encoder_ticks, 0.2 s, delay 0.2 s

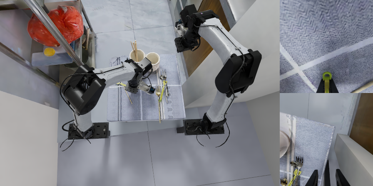R joints 15 114 102 -70 0 0, 401 -199 135, 14 3 -99, 26 -97 0, 28. L joints -47 112 71 -49 0 67, 231 61 13, 0 1 -100, -91 41 1, 8. Camera -43 43 804, 30 -2 -96, -4 -100 1
2223,3349,3210,1257,2052,2052,28,1508,3319,2850,1488,2043,2807,8

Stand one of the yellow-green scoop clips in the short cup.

2223,3349,3210,1257,2052,2052,29,1516,3222,2866,1424,2058,2767,0
